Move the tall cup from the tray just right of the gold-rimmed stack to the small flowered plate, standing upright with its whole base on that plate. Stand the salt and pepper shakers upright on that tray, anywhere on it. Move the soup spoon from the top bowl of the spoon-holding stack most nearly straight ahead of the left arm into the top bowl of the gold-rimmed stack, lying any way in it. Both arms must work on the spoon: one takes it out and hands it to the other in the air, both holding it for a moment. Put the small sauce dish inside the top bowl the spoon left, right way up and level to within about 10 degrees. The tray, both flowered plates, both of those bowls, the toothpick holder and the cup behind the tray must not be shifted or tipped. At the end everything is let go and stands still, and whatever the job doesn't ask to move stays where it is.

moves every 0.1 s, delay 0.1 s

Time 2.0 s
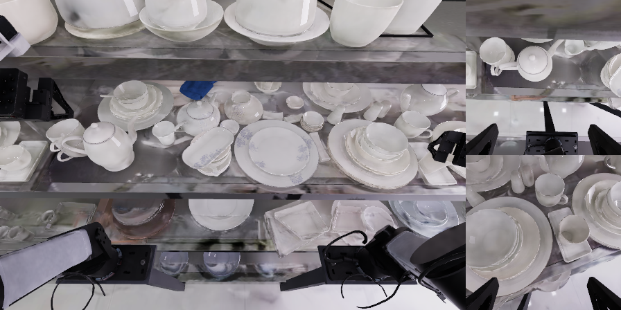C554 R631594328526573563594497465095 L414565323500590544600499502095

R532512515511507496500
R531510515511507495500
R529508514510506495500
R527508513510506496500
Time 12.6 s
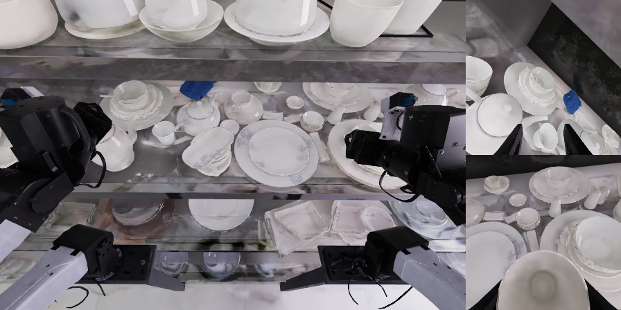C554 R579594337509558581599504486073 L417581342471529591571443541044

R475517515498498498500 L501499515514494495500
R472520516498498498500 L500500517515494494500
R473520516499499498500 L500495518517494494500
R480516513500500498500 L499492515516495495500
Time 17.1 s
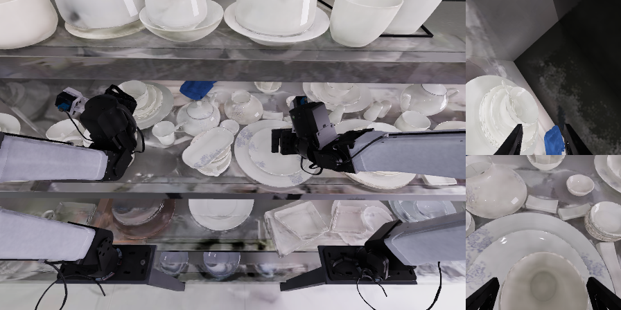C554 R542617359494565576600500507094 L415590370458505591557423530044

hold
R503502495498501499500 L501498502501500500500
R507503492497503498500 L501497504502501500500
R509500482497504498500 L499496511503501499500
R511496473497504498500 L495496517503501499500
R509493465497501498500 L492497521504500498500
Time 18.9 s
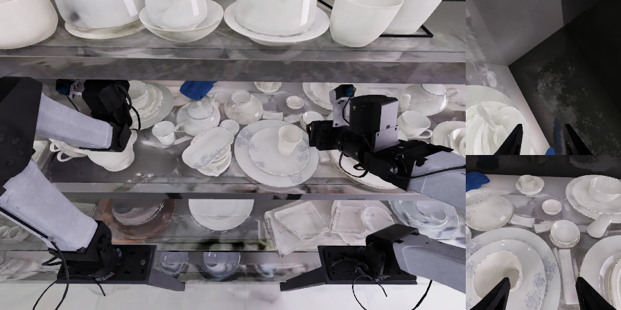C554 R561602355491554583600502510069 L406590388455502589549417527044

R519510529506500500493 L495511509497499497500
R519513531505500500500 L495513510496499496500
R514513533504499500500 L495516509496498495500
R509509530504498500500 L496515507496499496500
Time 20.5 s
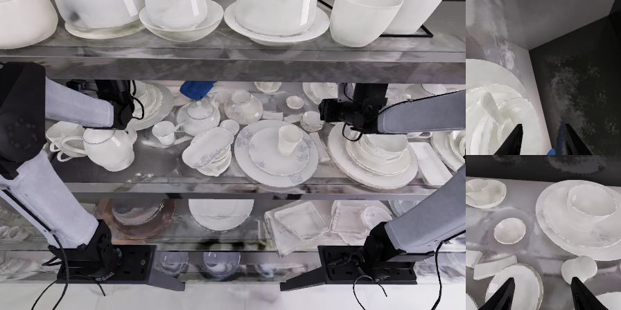C554 R581614390498556583600497504061 L403602397453527584523412541044

R520497509498497503500 L499506488493498492500
R512500505498497503500 L499499490496498494500
R511501504498498503500 L498497491497498496500
R510502504499498502500 L498498492497499496500
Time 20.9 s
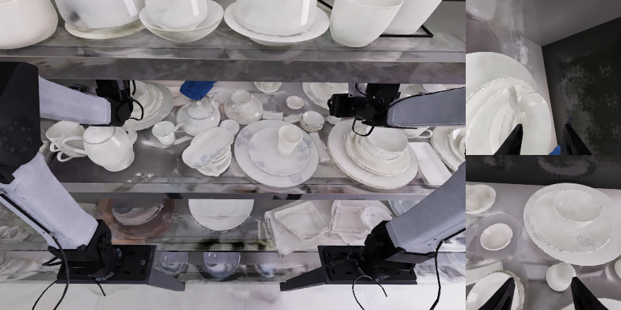C554 R588612392498556583600498504061 L403605395454536581516413547044

R510500505499498502500 L498498493497499497500
R512501504 L497497493498499498500
R510500504 L498496494498499498500
R509501504500498502500 L498496494
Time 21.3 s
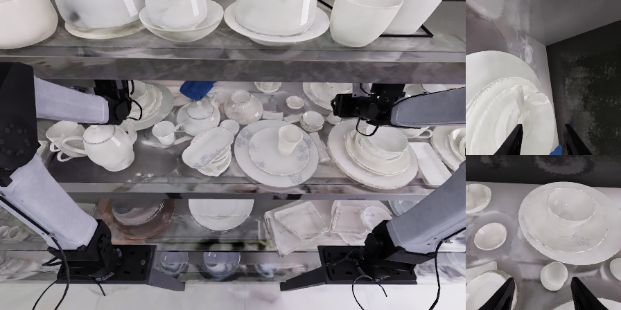C554 R591612392499557582600498503061 L403606394455539580513414550044

R506501504 L498495494
R506502504500499502500 L498494495
R507501504 L498493495
R509501503500500502500 L497493495500499499500
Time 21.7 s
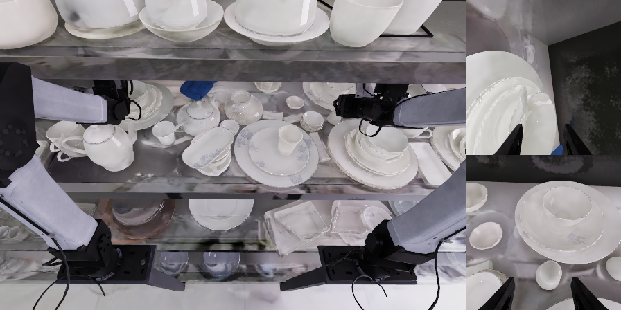C554 R593613392499557582600498503061 L402607393455541580512415550044

R507500504 L497493495
R504500504 L498493495
R501500504 L499494496
R501499504 L500494496
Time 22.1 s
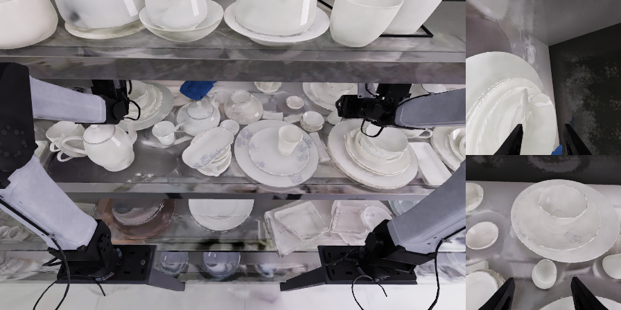C554 R595613392500557582600498501061 L402607393455541579511415551044

R501499504 L500494497
R501500504 L499497497
R501499504 L500500498
R501498503 L500502499
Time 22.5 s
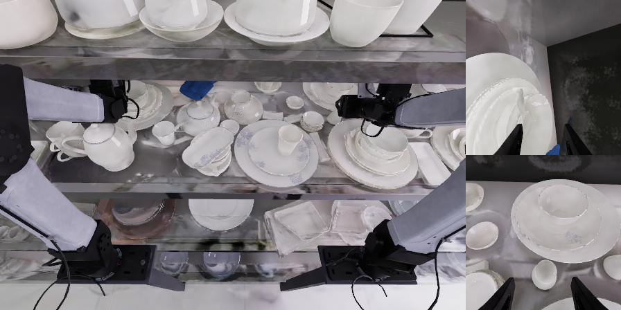C554 R595613393499557582600499502061 L402605392455541580511414550044

R500498502 L499502499
hold
hold
hold
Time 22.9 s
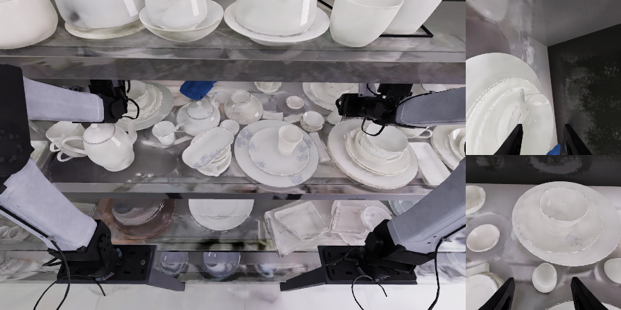C554 R595613393498557582600500503061 L402605392455541579511414550044

hold
R501502500 L501506498498500498500
R501504501 L503512496495501496500
R502510503497500499500 L499513495494501494500
R502514506496500499500 L495512496494501493500
R501517508496500499500 L488509499496501493500
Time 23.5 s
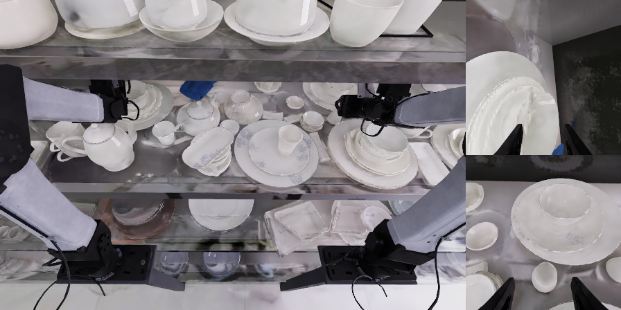C554 R596615394497558581600500503061 L401608391456545577508416554044

R501520507495500500500 L484505503499501494500
R500520506495501500500 L484505505500501495500
R500516506496501499500 L484508506499501496500
R500512504496500499500 L488510509498501497500
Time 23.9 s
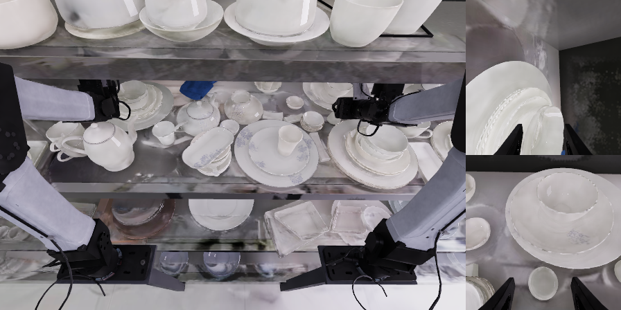C554 R596621397497562579600501503061 L395609390456548576503417555044

R500510504497501499500 L490513510498500498500
R500507502 L495513508497501498500
R499506500 L499512506497502498500
R500504498 L501508505498502499500
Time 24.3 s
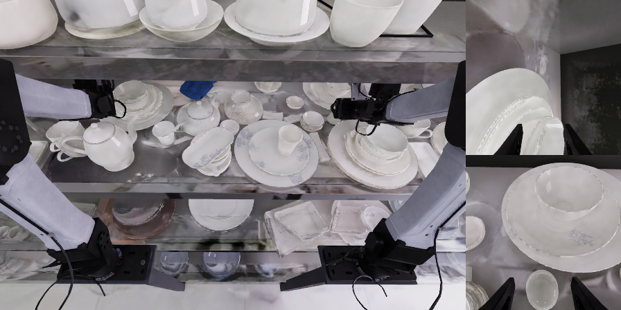C554 R596623398497563578600501503061 L391610391456550575501417556044

R501503498 L501507505
R501503498 L502508504
R500503498 L502508504
R500503498499501499494 L502508503498502499494
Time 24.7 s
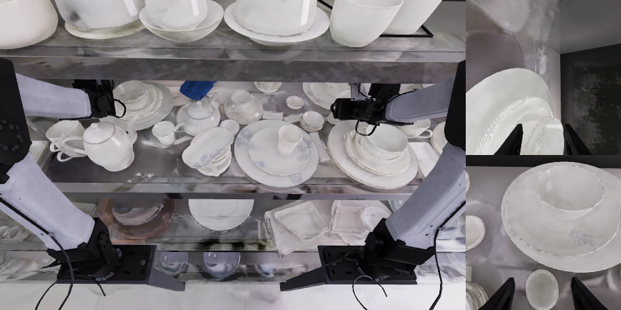C554 R596623398497563578600501503061 L391610392456550575501417556044

R499502498499500500494 L501505501499501499494
R498502498499500500489 L500502501499501500489
R498502499499500500489 L499500500500500500489
R498502499499500500489 L499500500500500500489
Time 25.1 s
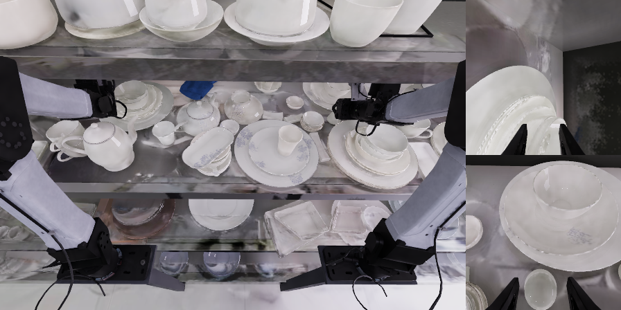C554 R597623398498563577600500503050 L392612393458551575501418557032

R498501499499499500489 L500500500500500500489
R498501499500499500489 L500501500500500500489
R499500500500499500489 L500501499500500500489
R500500500500500500489 L500500500500500500491
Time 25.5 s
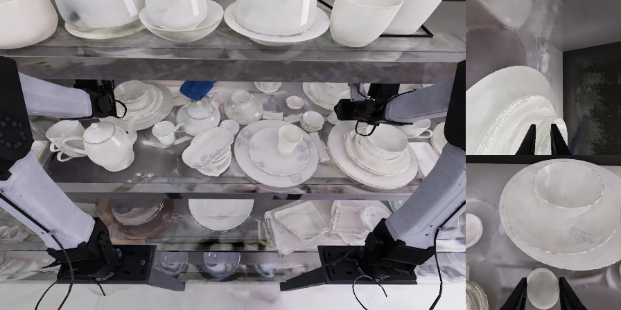C554 R597624398498564577600500503034 L392612393458551575501418557013

R500500500500500500489 L500500500500500500493
R500500500500500500494 L500500499500500500495
R500500500500500500494 L500500500500500500495
R500500500500500500494
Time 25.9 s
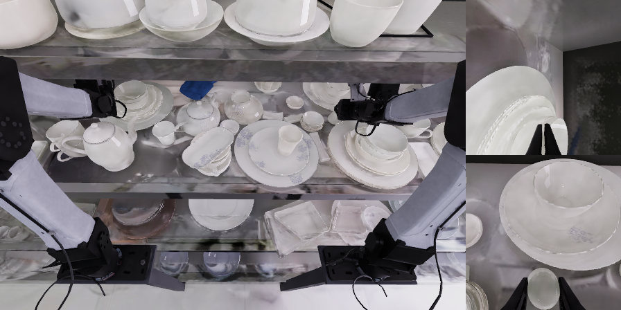C554 R597624398498564577600500503033 L392612393458551575501418557004

R500500500500500500504
hold
L500500500500500500504
R500497500501500500500 L498496500502499501500
R499493501503500501500 L497493501503498502500
R499485499505500501500 L496484503507497504500
R499477497507500501500 L495474504511496507500
R500472495508500500500 L499466505516497509500
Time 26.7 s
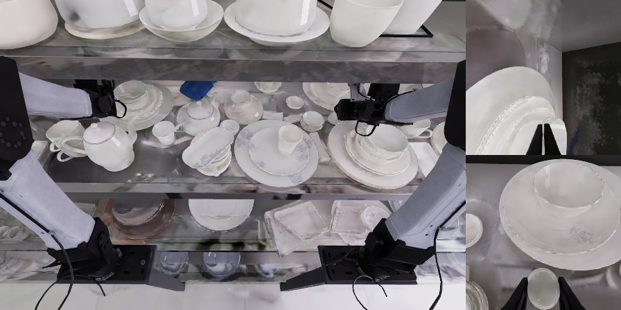C554 R597624398498564577600500503033 L391611393457550575501417555004

R501466495510500500500 L505462505518498510500
R502468500509500500500 L508471502515499508500
R502473502508500500500 L511478501511500506500
R502479504507500501500 L509483500508500504500
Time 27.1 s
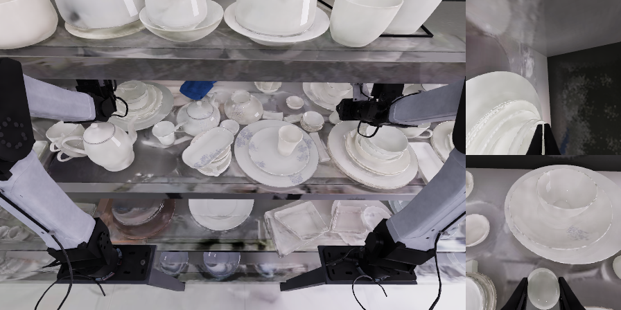C554 R596620395498562578600500503033 L392605395453538580507412546004

R502482504507500501500 L507487498506500503500
R502482504507500501500 L505490497505500502500
R501481504507500501500 L503491497504500501500
R500483503506499501500 L502491497504500501500
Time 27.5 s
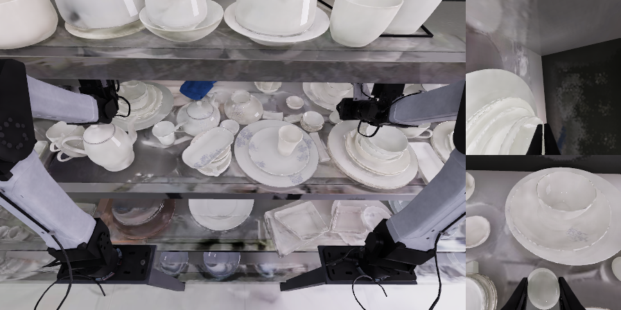C554 R596619395498561579600499503033 L393604395453535581509410543004

R500486503505499501500 L503491497504499501500
R501492502 L503491497504500501500
L502491497503500501500
R502502499 L501491498
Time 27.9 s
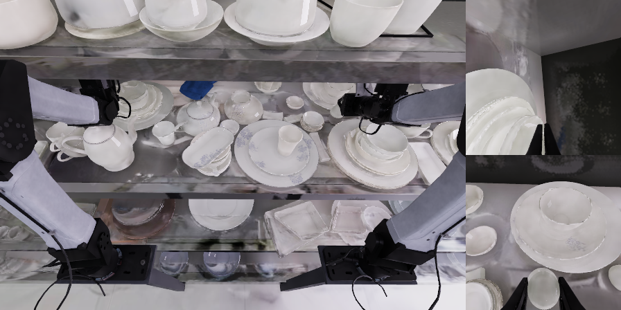C554 R596615396497557582600500504033 L393604395453534581509410543004

R501503499 L500492499
R500503499 L500496500
R500502499
L501503500
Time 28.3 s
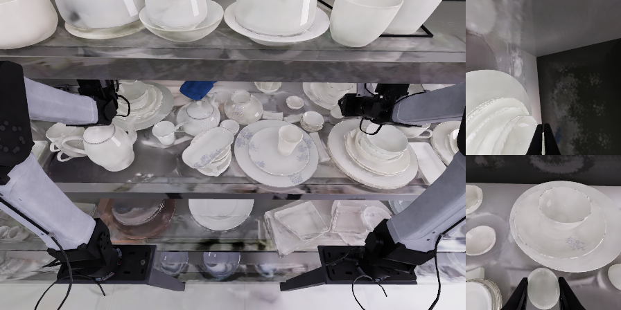C554 R596615396497557582600500504033 L393601395452531582510409540004

L501503500
L501503500
L500503500
L500503499
L500503499
L500502500
